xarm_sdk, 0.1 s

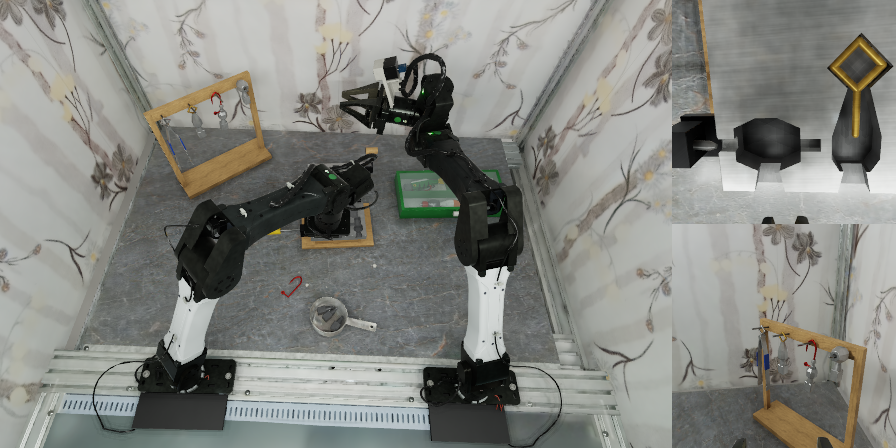R 508 -18 342, 13 99 9, 99 -13 0, 31. L 325 23 94, 21 7 -97, 5 -100 -6, 10. Camera -149 -6 903, 53 0 -85, 3 -100 1
right.set_servo_cartesian([508.0, -17.9, 342.3, 2.3, -85.0, -99.7])
right.set_gripper_position(278)
left.set_servo_cartesian([324.5, 23.3, 94.5, -176.2, -12.5, 1.9])
left.set_gripper_position(94)

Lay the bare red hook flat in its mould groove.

right.set_servo_cartesian([508.0, -17.8, 342.3, 1.1, -85.0, -98.6])
right.set_gripper_position(271)
left.set_servo_cartesian([305.6, 29.2, 106.1, -181.0, -18.9, -6.5])
left.set_gripper_position(87)
